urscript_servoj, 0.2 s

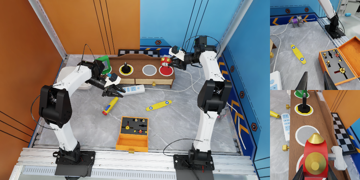R joints -4 130 125 -63 -54 -77, 510 -196 205, 27 80 -54, 96 -19 20, 34. L joints -15 107 86 -74 69 95, 284 68 210, -27 -89 -36, -96 29 2, 28. Camera -134 -26 905, 54 4 -84, 4 -100 -2
servoj([-0.0639, 2.2705, 2.1865, -1.1014, -0.9359, -1.3509]) # right
rq_move(163) # right
servoj([-0.2644, 1.8651, 1.5013, -1.2862, 1.2036, 1.6560]) # left
rq_move(179) # left

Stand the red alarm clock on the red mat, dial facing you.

servoj([-0.1025, 2.3354, 2.2326, -1.1672, -1.0534, -1.2327]) # right
rq_move(255) # right
servoj([-0.2571, 1.8716, 1.5003, -1.2946, 1.1928, 1.6603]) # left
